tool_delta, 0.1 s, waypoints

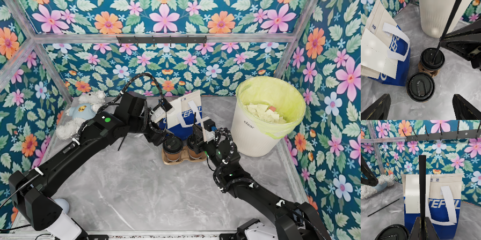R 61 636 468, -51 -1 86, 86 0 51, 5. L -53 618 455, 66 64 40, 52 0 -86, 82. Camera 895, 0 78 62, 100 0 0

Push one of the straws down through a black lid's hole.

R496500500500499500495 L500499501500500500500
